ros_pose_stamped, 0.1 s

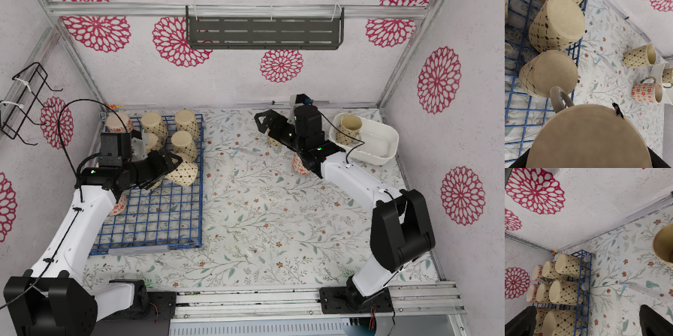R 466 -72 240, 76 52 -39, 10 -69 -71, 92. L 336 215 212, 56 -45 -69, 16 -76 63, 74. Camera -104 0 913, 52 -2 -85, -3 -100 1
right_pose: {position: {x: 0.4659, y: -0.0716, z: 0.2403}, orientation: {x: -0.824, y: 0.121, z: -0.408, w: 0.373}}
right_gripper: {position: 0.0916}
left_pose: {position: {x: 0.3365, y: 0.2152, z: 0.2117}, orientation: {x: 0.904, y: 0.172, z: 0.254, w: 0.298}}
left_gripper: {position: 0.0737}

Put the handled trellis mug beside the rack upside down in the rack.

right_pose: {position: {x: 0.4786, y: -0.0911, z: 0.1889}, orientation: {x: -0.894, y: 0.058, z: -0.367, w: 0.251}}
right_gripper: {position: 0.0918}
left_pose: {position: {x: 0.3189, y: 0.2480, z: 0.2048}, orientation: {x: 0.931, y: 0.123, z: 0.291, w: 0.184}}
left_gripper: {position: 0.0333}
